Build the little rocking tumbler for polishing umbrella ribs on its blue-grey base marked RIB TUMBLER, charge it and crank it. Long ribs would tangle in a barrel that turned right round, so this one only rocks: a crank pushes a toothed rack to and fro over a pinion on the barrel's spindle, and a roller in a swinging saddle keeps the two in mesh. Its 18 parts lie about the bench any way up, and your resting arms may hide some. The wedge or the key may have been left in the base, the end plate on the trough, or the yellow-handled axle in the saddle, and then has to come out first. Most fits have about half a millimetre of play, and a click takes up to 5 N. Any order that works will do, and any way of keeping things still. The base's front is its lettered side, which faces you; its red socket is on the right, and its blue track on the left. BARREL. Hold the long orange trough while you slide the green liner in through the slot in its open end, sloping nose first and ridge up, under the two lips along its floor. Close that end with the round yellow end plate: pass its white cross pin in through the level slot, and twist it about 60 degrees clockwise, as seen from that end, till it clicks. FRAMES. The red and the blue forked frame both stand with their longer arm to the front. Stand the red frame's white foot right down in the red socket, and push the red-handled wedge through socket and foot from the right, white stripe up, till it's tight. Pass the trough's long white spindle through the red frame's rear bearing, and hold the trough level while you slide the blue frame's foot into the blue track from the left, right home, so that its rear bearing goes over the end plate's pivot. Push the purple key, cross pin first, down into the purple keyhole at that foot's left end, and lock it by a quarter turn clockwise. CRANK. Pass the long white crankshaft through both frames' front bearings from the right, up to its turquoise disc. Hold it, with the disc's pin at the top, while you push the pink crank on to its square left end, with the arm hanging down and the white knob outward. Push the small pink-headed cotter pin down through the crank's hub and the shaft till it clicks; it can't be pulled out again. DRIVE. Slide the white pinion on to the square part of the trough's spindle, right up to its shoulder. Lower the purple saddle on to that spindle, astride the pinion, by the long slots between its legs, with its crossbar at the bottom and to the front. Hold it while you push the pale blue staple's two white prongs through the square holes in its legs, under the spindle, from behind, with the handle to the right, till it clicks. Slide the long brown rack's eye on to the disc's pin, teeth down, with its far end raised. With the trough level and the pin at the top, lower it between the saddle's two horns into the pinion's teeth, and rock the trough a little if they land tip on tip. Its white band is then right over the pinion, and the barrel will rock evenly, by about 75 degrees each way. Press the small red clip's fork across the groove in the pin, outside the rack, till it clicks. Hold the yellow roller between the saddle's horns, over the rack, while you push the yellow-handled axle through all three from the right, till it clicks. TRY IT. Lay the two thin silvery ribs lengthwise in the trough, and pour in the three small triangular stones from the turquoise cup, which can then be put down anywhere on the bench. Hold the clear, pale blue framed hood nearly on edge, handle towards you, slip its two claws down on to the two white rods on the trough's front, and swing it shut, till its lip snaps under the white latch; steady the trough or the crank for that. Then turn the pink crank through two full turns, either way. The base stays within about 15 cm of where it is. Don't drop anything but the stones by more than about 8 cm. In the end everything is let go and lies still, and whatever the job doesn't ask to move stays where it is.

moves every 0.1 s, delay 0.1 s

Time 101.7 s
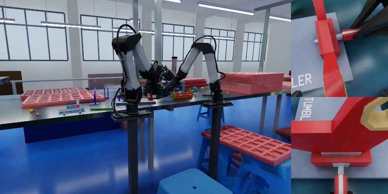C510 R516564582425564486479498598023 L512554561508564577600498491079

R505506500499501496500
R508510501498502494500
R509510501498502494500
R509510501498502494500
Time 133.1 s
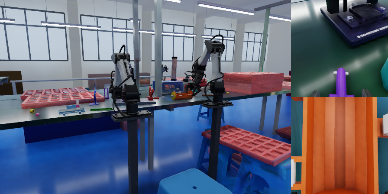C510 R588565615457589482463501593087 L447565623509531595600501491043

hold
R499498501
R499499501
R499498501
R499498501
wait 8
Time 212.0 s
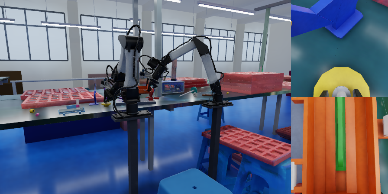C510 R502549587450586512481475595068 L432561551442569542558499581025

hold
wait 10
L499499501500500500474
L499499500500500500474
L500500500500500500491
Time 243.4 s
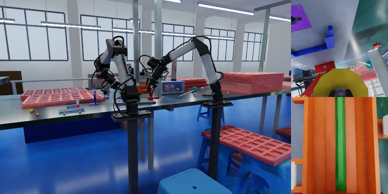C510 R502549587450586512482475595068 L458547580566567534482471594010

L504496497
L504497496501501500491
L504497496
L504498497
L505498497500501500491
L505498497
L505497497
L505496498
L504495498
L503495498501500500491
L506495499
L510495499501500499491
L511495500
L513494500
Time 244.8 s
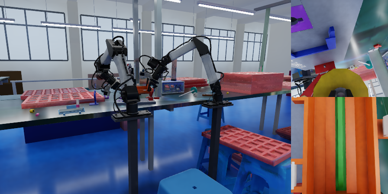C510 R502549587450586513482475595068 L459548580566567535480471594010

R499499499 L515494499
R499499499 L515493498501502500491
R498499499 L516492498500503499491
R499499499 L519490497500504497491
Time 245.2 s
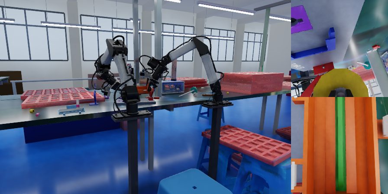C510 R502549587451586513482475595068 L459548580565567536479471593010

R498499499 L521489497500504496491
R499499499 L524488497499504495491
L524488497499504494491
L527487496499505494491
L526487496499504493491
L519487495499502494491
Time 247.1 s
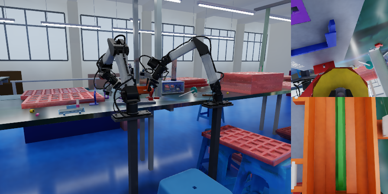C510 R502549587450586513482475595068 L462548580564568536480469593009

L501489505523500505492
L501488506525500504492
L500487507528501503492
R499499500498503502490 L500486509530502505492
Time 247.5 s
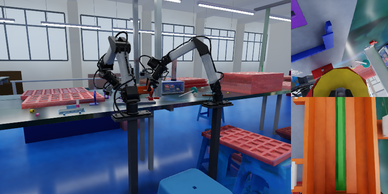C510 R502549587450586513478474594068 L462548579561563548479454587009

R499499501498504502490 L499484510531502505492
R499499501498505502490 L498484510531502506492
R499499500498504502490 L498483509531502506492
R499499501498504502490 L498483509531502506492
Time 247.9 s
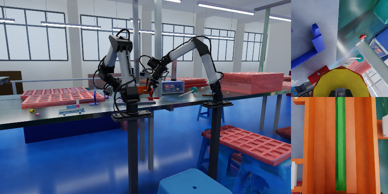C510 R502549587450586512478474594068 L462548579558553561481436574009

R499499501498504501490 L499483508531502506492
R499499501498503501490 L499483507530503505492
R499499500499503501490 L500483505529502505492
L500483504529502504492
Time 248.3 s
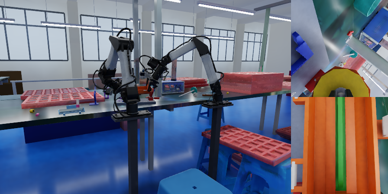C510 R502549587450586512480475595068 L462548580556540572485419557009

L501483502528502504492
R500499502 L502483502528503504492
R500499502 L502483501527503504492
R500499502 L503484501528504503492
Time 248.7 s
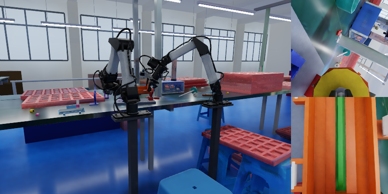C510 R502549587450586512480475595068 L462548580553527580488409539009

R500499502 L503487501525504503492
R500499503 L503489500523505504492
R500499502 L503491498519504504492
L503492498516504503492
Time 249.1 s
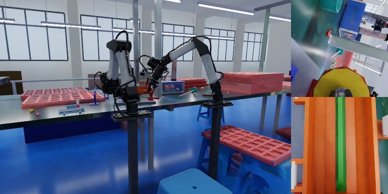C510 R502549587450586512481476595068 L462548580553514583490403523009

L503492497512503503492
L504492496508503502492
L503492496507503502492
L503492496507503502492
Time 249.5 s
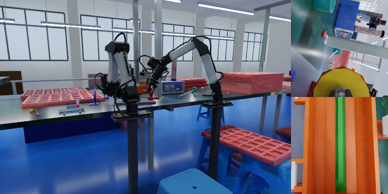C510 R502549587450586512481476595068 L462548581553510584490402518009

L504492497507503502492
L504492497506503502492
L500500500500500500492
hold
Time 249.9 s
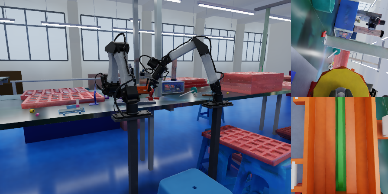C510 R502549587450586512481476595068 L462548580553510584490402518009

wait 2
L500500500500500500514
L500500500500500500514
L500500500500500500511
L498499501
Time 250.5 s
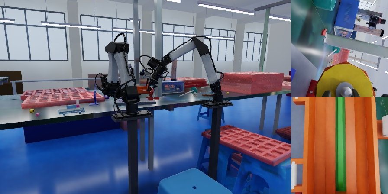C510 R502549587449585512484477596068 L462548580554510583488402519021

R501500501502497499490 L498499501
R501500500502497499490 L498499501
R501500500502497499490 L498499501
R501500500502497499490 L498499501
R501500500502497499490 L498499501
L498499501
L498499501
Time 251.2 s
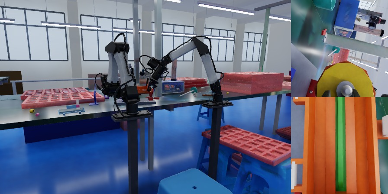C510 R502549587449585513484476596068 L462548580554510583488402519021

L498499501
L498499501
L498499501
L498499501
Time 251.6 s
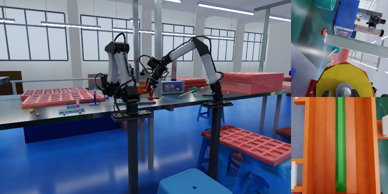C510 R502549587449585513482475595068 L462548580554510583489402519021

L498499501
L498499501
L498499501
L498499501
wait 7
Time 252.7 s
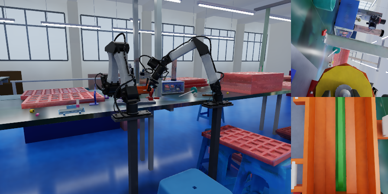C510 R501549587449585513482475595068 L462548580554510584489402518021

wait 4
L496501490500501500500
L492502480499502499500
L489502475498502499500
L487503472497502497500
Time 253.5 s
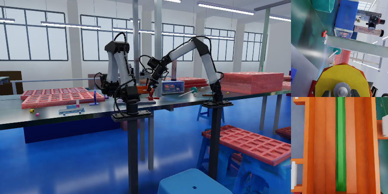C510 R501549587449585513481475595068 L459547578552510585492402517021

L487499479496500500500
L485495485495498504500
L482488493495496510500
L476484500495494515500
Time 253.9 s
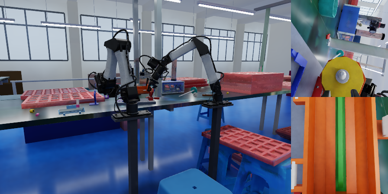C510 R501549587449585513481475595068 L454544573548515586498402518021

L472490503493493518500
L470498502491493519500
L470505500489494520500
L471507497489494521500
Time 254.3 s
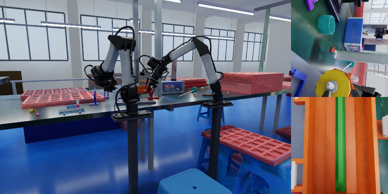C510 R501549587449585513481475595068 L445539575537528589519404522021

L472507495488496522500
L472505493488497522500
L472504492487499523500
L474504490486501522500
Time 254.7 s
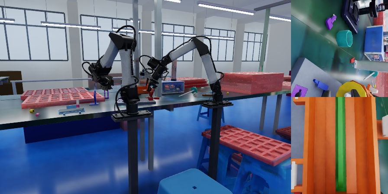C510 R502549587449585512481475595068 L437540574526544586540414532021

L476504487485502522500
L477503486485503521500
L478504484484505520500
L478503483483506519500
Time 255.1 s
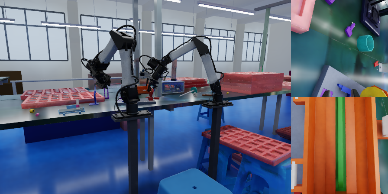C510 R502549587450585512481475595068 L431540572516559579559430540021

L479503482482507519500
L481507480481508517500
L483510478480509515500
L483512478479510514500
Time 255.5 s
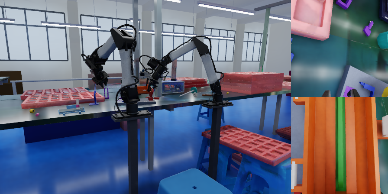C510 R502549587450585512481475595068 L425537569507571570576451542021

L484513477478511513500
L485514476478511511500
L487513475477512510500
L488511474477513509500
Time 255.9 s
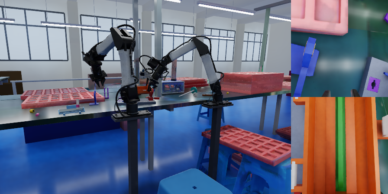C510 R502549587450585512481475595068 L420537565500583556588473539021

L488510474477513509500
L490509473477514508500
L491509475478513506500
L491508478479513505500
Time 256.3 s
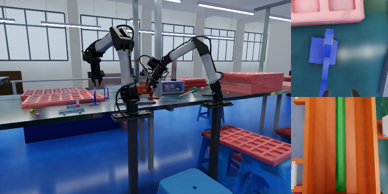C510 R502549587450585512481475595068 L416536559495591542595492530021

L491513484482510503500
L493517489485508501500
L494520492488505499500
L497519494491502497500
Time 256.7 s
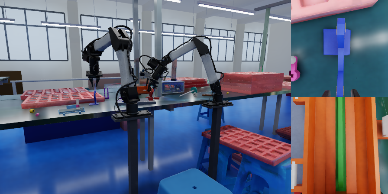C510 R502549587450585512481475595068 L412537557492594532598501522021

L500518497494501496500
L502517499495500495500
L502519500496499495500
L503520500496499495500
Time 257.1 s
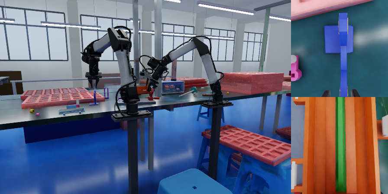C510 R502549587450585512481475595068 L412539556492595530598502521021

L503519500496499495500
L503518500496499495500
L503518499496499495500
L503518499496499495500
L503518499496499495500
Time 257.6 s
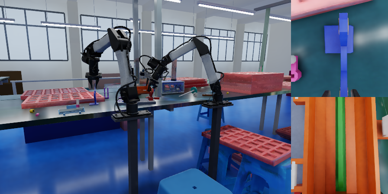C510 R502549587450585512481475595068 L412540556492595529598501521021

L503515499497499496500
L503509499498499497500
L502503500
hold
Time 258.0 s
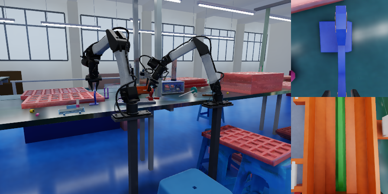C510 R502549587450585512481475595068 L412543556495596527598499521021

hold
hold
hold
L499502502501499500516
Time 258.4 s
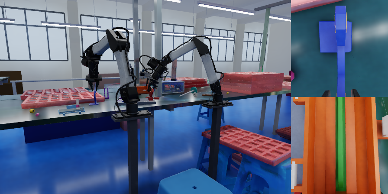C510 R502549587450585512481475595068 L413544556496596527598499521021

L499504505502499500516
L497511507502499500509
L496518508
L497516507
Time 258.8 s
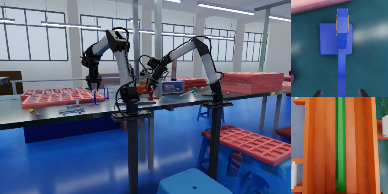C510 R502549587450585512481475595068 L412546557495596527597498523037

L498515506
L498512507
L498513506
L499511505
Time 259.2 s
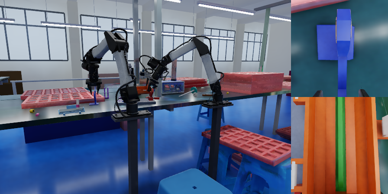C510 R502549587450586512481475595068 L412551558496596527597498523037

L499510504
L499508504
L499508504501500500500
L500509503
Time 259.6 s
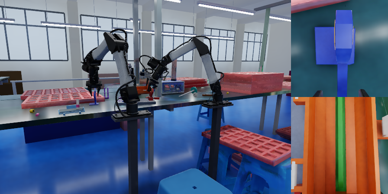C510 R502549587450586512481475595068 L412553559495596527597498523037

L500508503
L501507502500501500500
L501506501
L501504501
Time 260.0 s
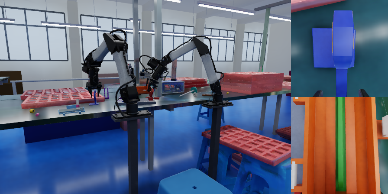C510 R502549587450586512481475595068 L412555559496596527597498523037

L501503500
L500502500
L500502500
hold
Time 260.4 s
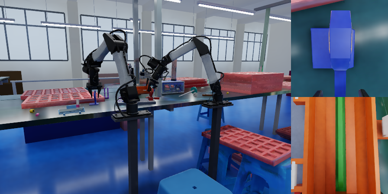C510 R502549587450586512481475595068 L412556559496596527597498523037

hold
hold
hold
L500500500500500499463
